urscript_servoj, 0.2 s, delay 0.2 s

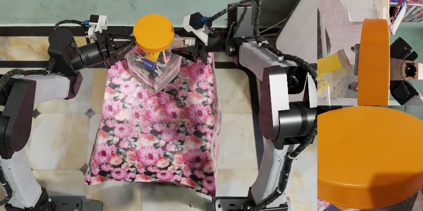R joints 5 125 80 -2 -68 -46, 464 -80 201, 17 95 -28, 98 -17 2, 58. L joints -12 120 57 57 56 -86, 445 47 233, 37 -93 -6, 3 -5 100, 19. Camera 32 -37 919, 32 1 -95, 0 -100 -1
servoj([0.0912, 2.1746, 1.3963, -0.0393, -1.1788, -0.7947]) # right
rq_move(95) # right
servoj([-0.2016, 2.0937, 0.9908, 0.9989, 0.9843, -1.4987]) # left
rq_move(202) # left

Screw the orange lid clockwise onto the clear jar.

servoj([0.0996, 2.1813, 1.3908, -0.0663, -1.1412, -0.7994]) # right
servoj([-0.1382, 2.2541, 1.2911, 0.7540, 1.3670, -1.4060]) # left
rq_move(255) # left
